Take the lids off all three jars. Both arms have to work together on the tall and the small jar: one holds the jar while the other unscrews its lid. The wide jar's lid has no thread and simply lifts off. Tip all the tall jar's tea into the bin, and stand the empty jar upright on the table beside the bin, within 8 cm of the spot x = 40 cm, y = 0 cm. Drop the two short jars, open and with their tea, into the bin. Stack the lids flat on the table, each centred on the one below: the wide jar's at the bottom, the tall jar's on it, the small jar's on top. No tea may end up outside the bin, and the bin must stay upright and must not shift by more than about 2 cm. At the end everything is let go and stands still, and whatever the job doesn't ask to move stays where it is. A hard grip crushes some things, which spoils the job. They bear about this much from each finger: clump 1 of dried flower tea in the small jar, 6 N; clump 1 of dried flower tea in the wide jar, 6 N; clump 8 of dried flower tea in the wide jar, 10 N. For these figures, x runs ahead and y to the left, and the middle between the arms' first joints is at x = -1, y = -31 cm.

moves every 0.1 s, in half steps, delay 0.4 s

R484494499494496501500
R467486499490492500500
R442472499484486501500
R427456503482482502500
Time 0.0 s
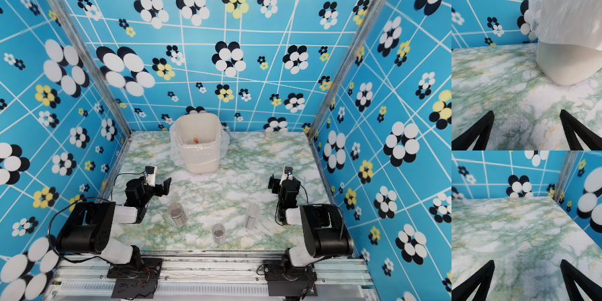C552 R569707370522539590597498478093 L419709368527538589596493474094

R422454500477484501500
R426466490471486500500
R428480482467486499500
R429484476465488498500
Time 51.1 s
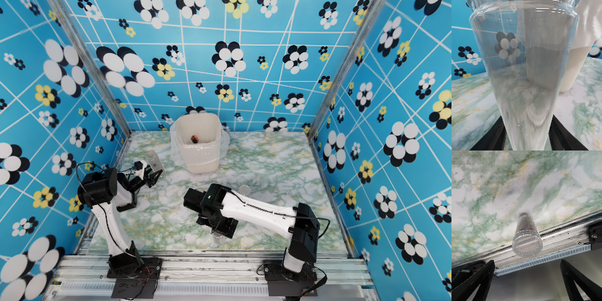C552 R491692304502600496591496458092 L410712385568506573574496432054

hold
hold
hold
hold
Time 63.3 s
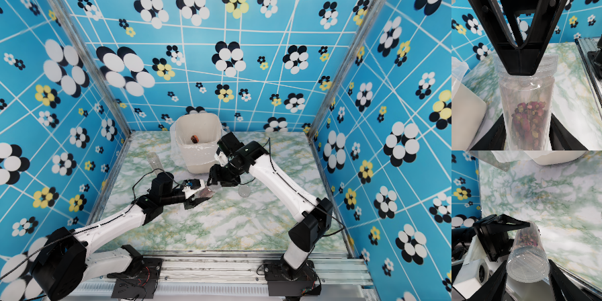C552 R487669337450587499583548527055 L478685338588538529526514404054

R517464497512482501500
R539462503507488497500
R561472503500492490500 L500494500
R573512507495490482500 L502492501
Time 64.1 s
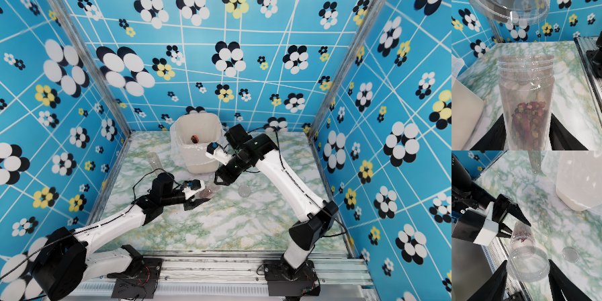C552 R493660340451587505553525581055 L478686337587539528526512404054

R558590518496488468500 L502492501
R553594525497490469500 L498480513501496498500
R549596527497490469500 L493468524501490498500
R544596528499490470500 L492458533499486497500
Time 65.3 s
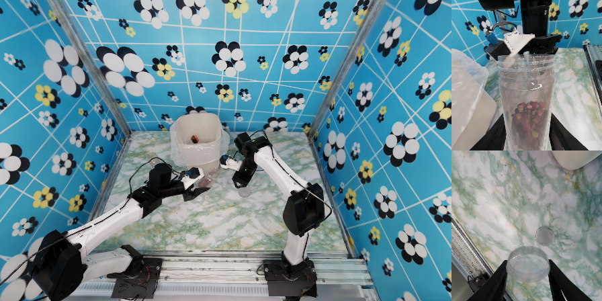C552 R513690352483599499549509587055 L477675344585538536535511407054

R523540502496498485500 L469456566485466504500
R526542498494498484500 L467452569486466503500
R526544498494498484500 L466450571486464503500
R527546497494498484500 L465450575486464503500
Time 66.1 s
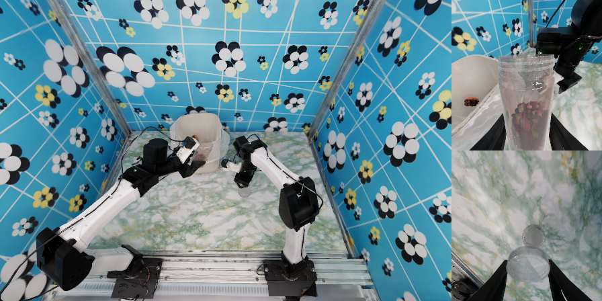C552 R518701357495600502546501589055 L471653362572541556560504420054

R521556490494498488500 L458496592485462504500
R518560491494500488500 L455502600485460504500
R517554490492500490500 L455518600484460506500
R515544489494500491500 L457526594485462504500
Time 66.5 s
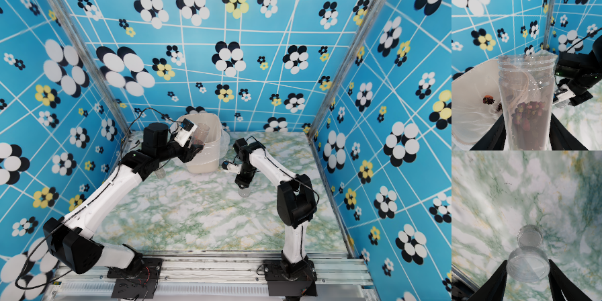C552 R519705358498600501546500589055 L469646372564544563570501428054

R516534487493500493500 L459532584487466505500
R516528484493500493500 L466526564489474505500
R516526484493500493500 L470522554492476504500
R515524481491500492500 L471516548496480502500
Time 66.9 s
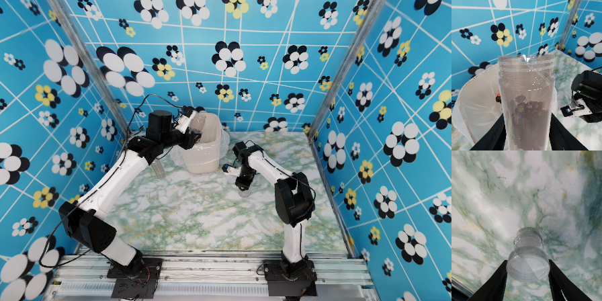C552 R520712359501600502545498589055 L465646387551550570581498442054

R516524480491500492500 L473514547496480502500
R516522480491500492500 L471516546496482502500
R516522480490500493500 L473514542498482503500
R515522479490500493500 L475512536498484503500
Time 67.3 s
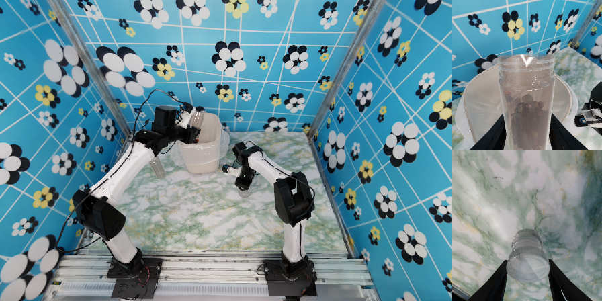C552 R520712360501600502545498589055 L463650393545555571586497449054

R515522479490500493500 L478512536499484502500
R516522477490500493500 L478510536499486502500
R516522477490500493500 L478512536499486502500
R516522477490502493500 L477508533499488502500
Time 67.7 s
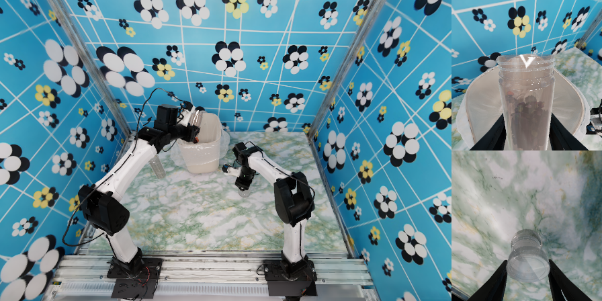C552 R520713360501600503545497589055 L462652397541556572588497453054

R515520479490502493500 L479506527499488502500
R515520479490502493500 L480504522499490502500
R515520479490502493500 L481502521502490501500
R515520479490502493500 L481502521502492501500
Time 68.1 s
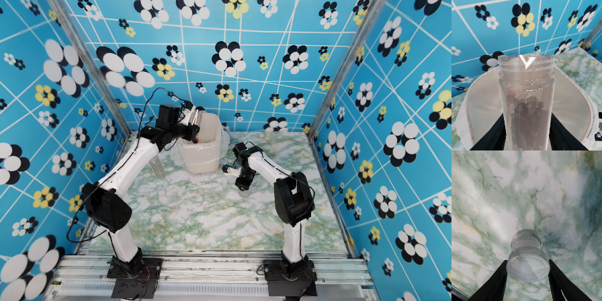C552 R520713360501600503545497589055 L461654399539557572589497455054

R515520479490502493500 L482504519502492501500
R514518483492502494500 L482504519500492500500
R511512488495500494500 L484504520500492500500
R508506491 L484504520502492501500
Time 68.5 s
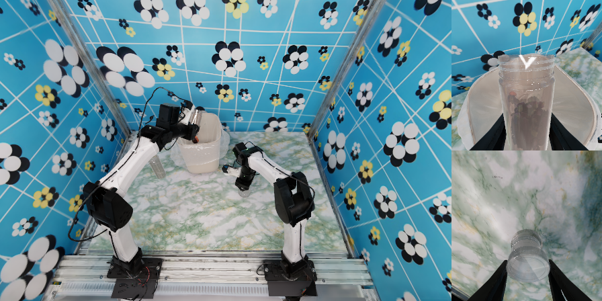C552 R520713360501600502545497589055 L461654400538558573590497456054

R505502493 L484504520502492501500
R505502493 L484504520502492501500
R503502492 L484504520502492501500
R503502492 L484504520502492501500
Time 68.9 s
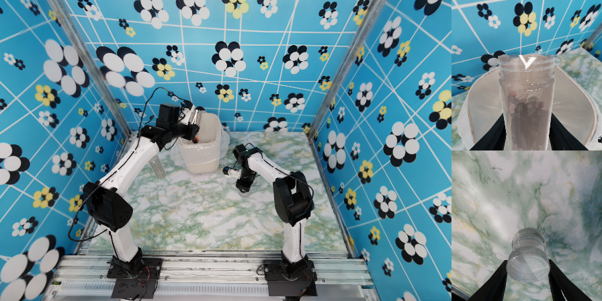C552 R521715358502600500545499589055 L461654400538558573590496456054

R503502492 L485502519502492501500
R502500494 L490498515
R502500494 L496492509
R502500494 L499490504
R502500494 L499490504
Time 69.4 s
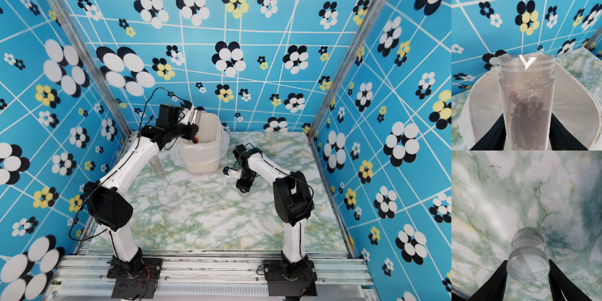C552 R522715358503600500545499589055 L459655401535558573591497459054

R502500494 L501492503
R502500494 L501492503
R503500495 L501492503
R503500495 L501492503
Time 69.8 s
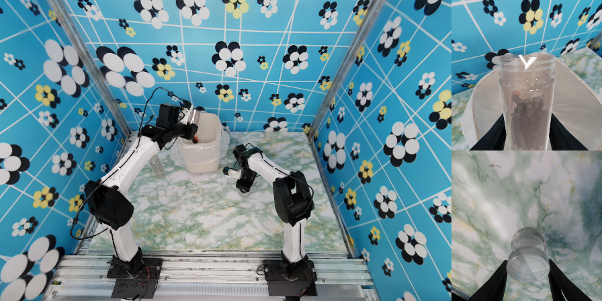C552 R522715358503600500545498589055 L459655402534558574591497460054

R502500497 L501492503
L501492503
L501492503
L501494503
L501494503
R500506500 L499494502500500500540
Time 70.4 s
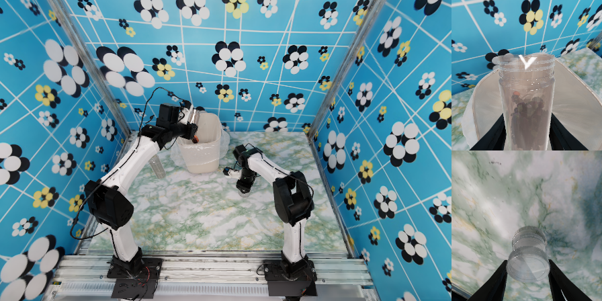C552 R522715358504600499545499589055 L459655402534558574592497460054

R499512502 L499494502500500500540
R499516504 L500496500500500500525
R499518509 L500504500
R496520512 L498508499
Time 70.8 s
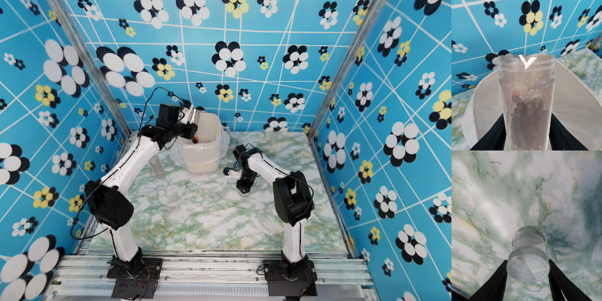C552 R522715358504600499545499589055 L459655402534558574592497460060

R496520512 L498508499
R496514512 L498508499
R498508511 L498508499
R498504511 L498508499
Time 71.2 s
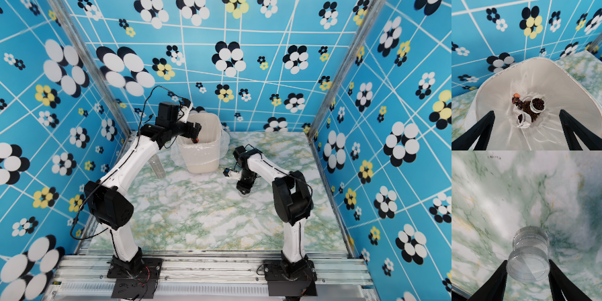C552 R522717357504600498545500589055 L459653402535556575591497460092

R499504509 L500508500
R499504509 L500508500
R499502509 L498508499
R499502509 L499508497
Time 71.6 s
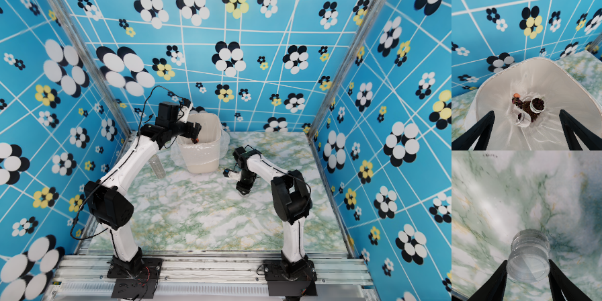C552 R522719358504600498545500589055 L459653402535556575591497460092

R500504507 L499506497
R499502509 L499506497
R499502509 L499506497
R499502509 L499506497
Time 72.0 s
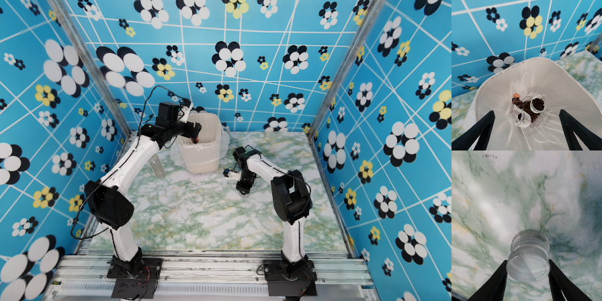C552 R522719358504600498545500589055 L459653402535556575592497460092

R499502509 L499508497
R499502509 L499506497
R500502507 L499506497
R498502506 L499506497
R499500504 L499506497
R499500504 L499506497
L498506499
L498506499
L498504499
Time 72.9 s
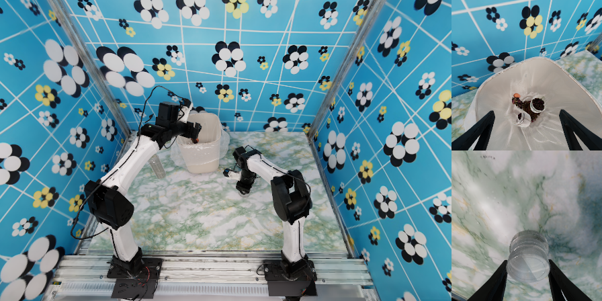C552 R522719358504600499545499589055 L459653402535557575592497460092

L498506499
L498506499
L498504499
L498504499
L498504499
R499498502500500500539 L494486484
R499496502500500500539 L489468470
R500496500500500500524 L483444454
R499496502 L478418441
R499496502 L475404434
R499476502 L473400433507500497500
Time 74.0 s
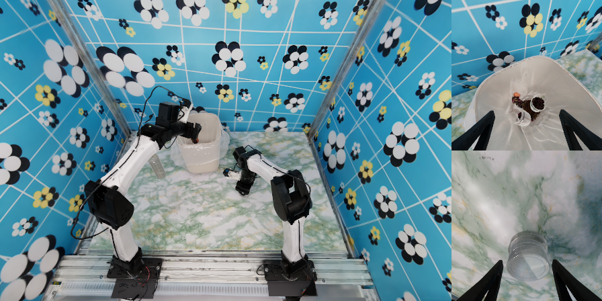C552 R522719359504600499545499590092 L459654402534558574592497460092

R499458502 L474412436
R499440502 L481446453
R500434500 L487472466
R502438494 L493488475
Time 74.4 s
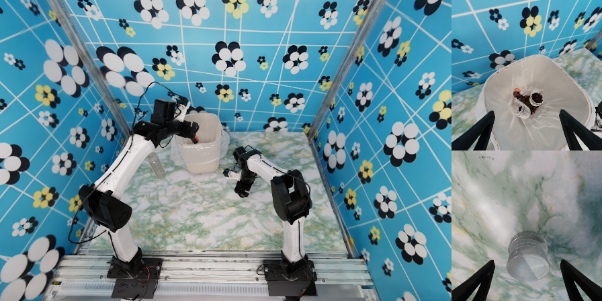C552 R522719358504600499545499590092 L456644396534558574592497460092

R504442491 L494488481
R504450491 L494484484
R503452492 L496482485
R502452494 L496480485
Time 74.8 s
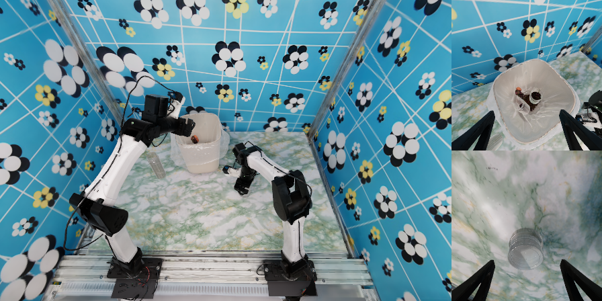C552 R522713360504600499545499590092 L454639392534558574592497460092

R501450496 L496480485
R501448498 L496480485
R501448498 L496480485
R499450497 L497480486
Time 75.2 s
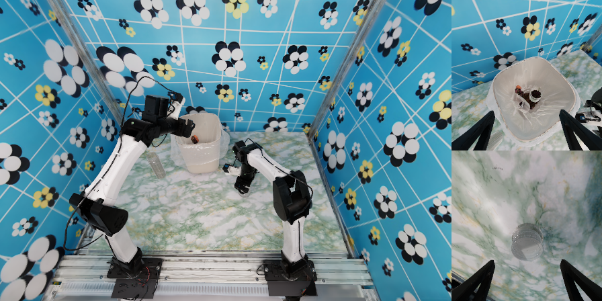C552 R522710359505600497545501590092 L454640391534559574592497460092

R501456498 L496480485
R501462496 L496480485
R499466497 L497480486
R499466497505502503500 L497480486
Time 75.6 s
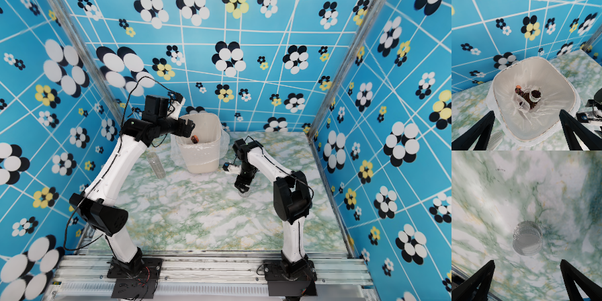C552 R522708359505600497545501590092 L454640391534559574592497460092

R500466500505502503500 L496480485
R500466500507502505500 L496480485
R500466500507502505500 L496480485
R498468499507500505500 L496480485
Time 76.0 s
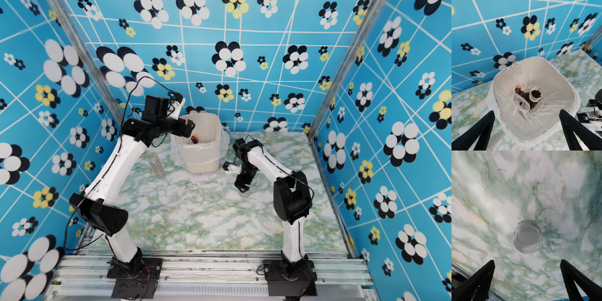C552 R522707359505600496545501590092 L454640391534559574592497460092

R498468499507500505500 L496480485
R497468498507500505500 L497480486
R498468499507500505500 L497480486
R498468499507500505500 L496480488
R497468498507500505500 L496482488
R498468499507500505500 L496482488
R498468499507500505500 L496480488
R497468498507500505500 L496480488
R497468498507500505500 L496480488
R498468499507500505500 L496480488
R497468498507500505500 L496480488
R497468498507500505500 L498482489
R497468498507500505500 L498486492
R498468499507500505500 L498490492
R497468498507500505500 L498490492
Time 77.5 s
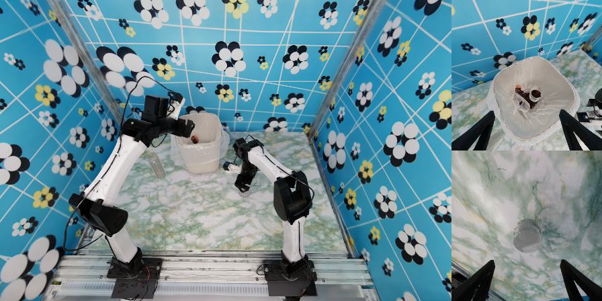C552 R522707359505600496545501589092 L454639391534559574592497460092

R497470498505500503500 L498490492
R497476498 L497490493
R498480499 L500490493
R498480499 L500490493
